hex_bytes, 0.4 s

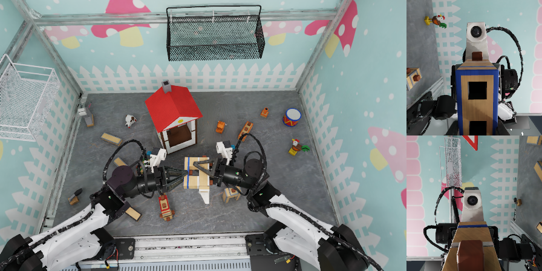R -7 730 315, -96 0 26, 0 100 1, 31. L -49 730 285, 97 2 25, 3 -100 -2, 31. Camera 986, 1 86 51, 100 -2 0

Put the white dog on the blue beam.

8208028147F577E812FFF80C8007FC7EF7617FFFFF
